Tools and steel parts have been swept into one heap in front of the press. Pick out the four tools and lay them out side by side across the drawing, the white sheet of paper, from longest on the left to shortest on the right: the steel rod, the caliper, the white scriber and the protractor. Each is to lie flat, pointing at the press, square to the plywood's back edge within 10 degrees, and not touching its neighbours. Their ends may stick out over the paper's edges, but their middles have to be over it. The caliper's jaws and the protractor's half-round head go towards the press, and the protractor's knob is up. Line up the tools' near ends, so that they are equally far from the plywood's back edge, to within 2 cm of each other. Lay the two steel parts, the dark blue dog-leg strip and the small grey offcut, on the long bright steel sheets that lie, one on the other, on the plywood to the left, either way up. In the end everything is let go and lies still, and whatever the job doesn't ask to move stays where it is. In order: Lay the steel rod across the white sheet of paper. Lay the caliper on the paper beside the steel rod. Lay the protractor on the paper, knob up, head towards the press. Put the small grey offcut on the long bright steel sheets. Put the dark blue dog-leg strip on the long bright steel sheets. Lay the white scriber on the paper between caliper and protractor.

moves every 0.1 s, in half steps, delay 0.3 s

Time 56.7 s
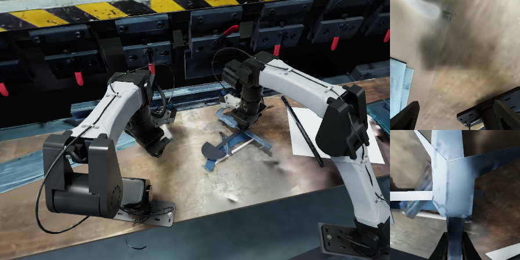C555 R546669370500599487572509569018 L466657345503600501573499432092

R506474523510500503490
R506472523510500505490
R506472523510500505490
R506472523510500503490
R507472521510500503490
R506472523510500505490
R506472523510500503490
R506472523510500503490
R506472523510500505490
R506472523510500505490
R506472523510500503490
R506472523510500503490
R506472523510500505490
R510456523514500507490 L518498503500502500460
R514442523516502507490 L537496509498502500460
R539432521518506507490 L561492516496500500465
R559424518519510509490 L574490523496496500483
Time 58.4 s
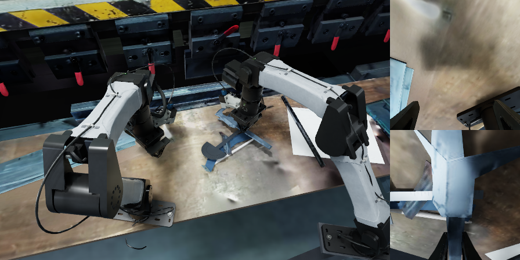C555 R546670370500599487572509569018 L466657345502600501572499431071

R565416519521510510490 L571490521496494500492
R575420521523512510490 L573492521496490500500
R583434518522514508490 L577492522494490498500
R595446513518514503490 L583492522494492498500
R573450513518510503490 L559494514496492498500
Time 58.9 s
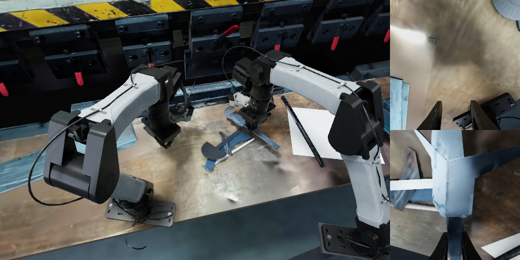C555 R555667371497599490576509564018 L480655349501600499568499427036

R571452515518510503490 L559494512494492496500
R575452513518510503490 L567492515494494496500
R591454513518514501490 L583492518492496497500
R573452515518510501490 L561496510492494497500
R573454515520510501490 L559496510492494497500
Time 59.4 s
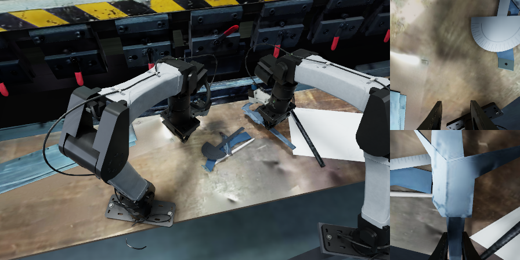C555 R569666370497600491582508557018 L493654353501600498569498427036

R577458514520510501490 L565494511492496497500
R592458509518514499490 L583494514490498497500
R573456513518510499490 L560498506492496497500
R573458513518510499490 L554502506492496497500
R577460512518510499490 L556504508492496499500
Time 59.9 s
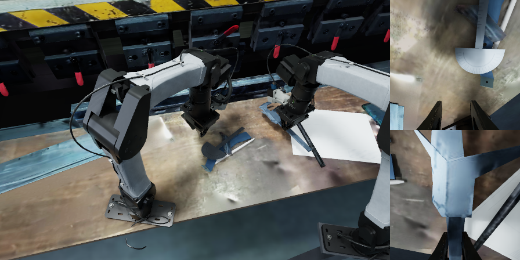C555 R585667369497600492587507548018 L507652357502600496568496427036

R594462509518512499490 L567508511492498499500
R573460511518508499490 L548510503492498499500
R573460511518508497490 L532520498492496499500
R579464510518510497490 L524528496494496500500
R594466507516512497490 L526538496492498499500
